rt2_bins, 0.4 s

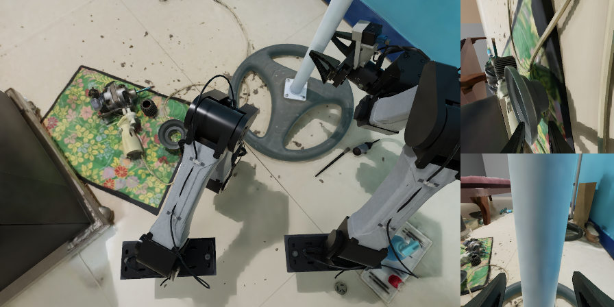R 461 -184 304, 69 72 1, 72 -69 1, 70. L 312 177 35, 61 64 -46, -35 -31 -89, 26. Camera 52 53 846, 27 -2 -96, -4 -100 1

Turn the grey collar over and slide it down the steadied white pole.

0 128 128 128 128 129 128 119 128 128 128 127 127 127 245
